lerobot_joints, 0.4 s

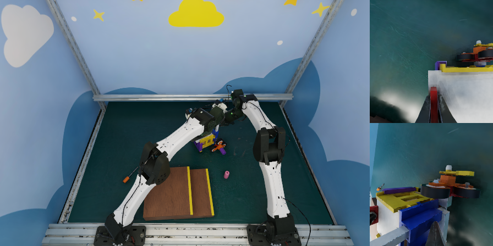R joints 10 147 138 -71 -44 -12, 501 -111 94, 1 70 -72, 42 -65 -63, 0. L joints -45 140 140 -79 -29 -69, 420 1 129, 45 22 -86, 45 -89 0, 8. Camera -126 36 892, 63 1 -78, 0 -100 -1
{"right_j1.pos": 9.8, "right_j2.pos": 147.0, "right_j3.pos": 137.6, "right_j4.pos": -71.3, "right_j5.pos": -43.8, "right_j6.pos": -12.4, "right_grip.pos": 0, "left_j1.pos": -45.3, "left_j2.pos": 140.5, "left_j3.pos": 140.2, "left_j4.pos": -78.7, "left_j5.pos": -28.6, "left_j6.pos": -68.9, "left_grip.pos": 8}

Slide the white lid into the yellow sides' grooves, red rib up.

{"right_j1.pos": 9.8, "right_j2.pos": 143.8, "right_j3.pos": 135.9, "right_j4.pos": -69.7, "right_j5.pos": -43.9, "right_j6.pos": -12.4, "right_grip.pos": 0, "left_j1.pos": -45.3, "left_j2.pos": 140.5, "left_j3.pos": 140.2, "left_j4.pos": -78.7, "left_j5.pos": -28.6, "left_j6.pos": -68.9, "left_grip.pos": 0}
